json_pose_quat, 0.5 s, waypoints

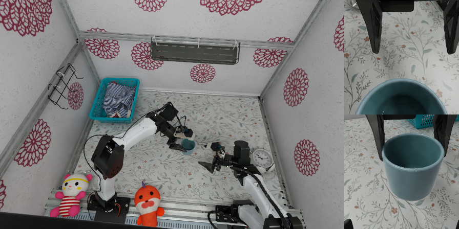R 233 -136 153, 32 87 -36, 94 -35 -1, 92. L 275 -52 169, -24 -76 -60, -95 32 -2, 72. Camera -112 -1 972, 57 4 -82, 8 -100 1
{"right": {"position": [0.233, -0.136, 0.153], "rotation": [0.326, -0.680, -0.468, -0.461], "gripper": 0.092}, "left": {"position": [0.275, -0.052, 0.169], "rotation": [0.358, 0.517, -0.729, 0.270], "gripper": 0.072}}

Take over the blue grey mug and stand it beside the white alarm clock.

{"left": {"position": [0.265, -0.052, 0.169], "rotation": [0.381, 0.513, -0.725, 0.258], "gripper": 0.062}}
